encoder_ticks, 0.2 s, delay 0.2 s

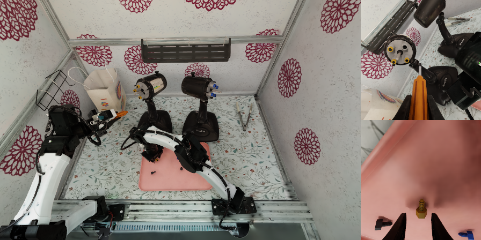R joints 55 140 122 -80 -3 9, 248 63 31, -8 -8 -99, 72 -69 -1, 32. L joints -1 60 66 -32 39 56, 303 190 343, 67 -66 -33, -69 -41 -59, 20. Camera -159 -76 894, 61 0 -79, -5 -100 -3
2671,3640,3438,1135,2019,2152,32,2032,2736,2801,1685,2496,2682,20

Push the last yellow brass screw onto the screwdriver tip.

2668,3639,3404,1166,2029,2140,27,2032,2736,2801,1685,2496,2682,0
